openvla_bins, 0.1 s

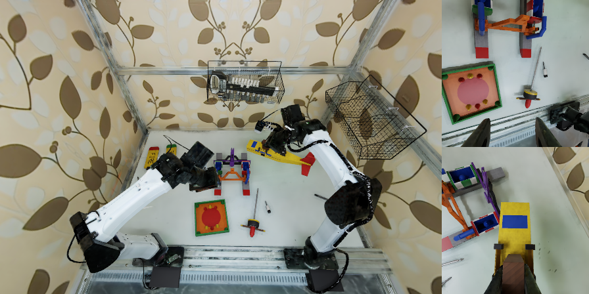R 205 -15 810, -38 19 90, 47 -80 37, 16. L -28 140 690, 43 37 82, 89 -29 -34, 43. Camera 871, -2 -64 -77

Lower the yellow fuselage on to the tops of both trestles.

122 134 122 130 122 119 0 127 132 125 136 133 135 115
